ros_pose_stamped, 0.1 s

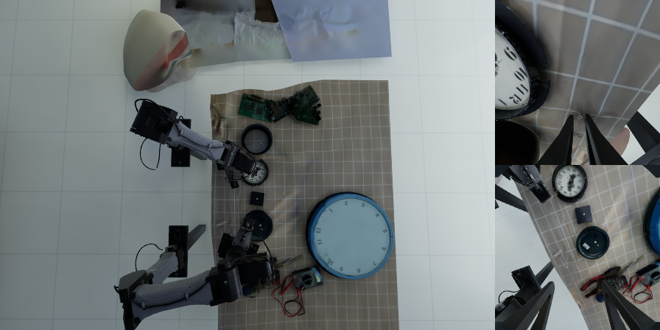R 266 -136 211, 7 23 -97, 94 -33 -1, 70. L 216 147 19, -1 0 -100, -97 -24 1, 18. Camera 291 49 1027, 0 8 -100, 100 0 0
right_pose: {position: {x: 0.2659, y: -0.1364, z: 0.2115}, orientation: {x: -0.811, y: -0.573, z: -0.096, w: 0.073}}
right_gripper: {position: 0.0701}
left_pose: {position: {x: 0.2159, y: 0.1474, z: 0.0190}, orientation: {x: 0.786, y: -0.618, z: -0.005, w: 0.002}}
left_gripper: {position: 0.0179}

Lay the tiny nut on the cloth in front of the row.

right_pose: {position: {x: 0.2661, y: -0.1363, z: 0.2113}, orientation: {x: -0.811, y: -0.573, z: -0.096, w: 0.073}}
right_gripper: {position: 0.0697}
left_pose: {position: {x: 0.2145, y: 0.1486, z: 0.0236}, orientation: {x: 0.786, y: -0.618, z: -0.008, w: 0.002}}
left_gripper: {position: 0.0175}
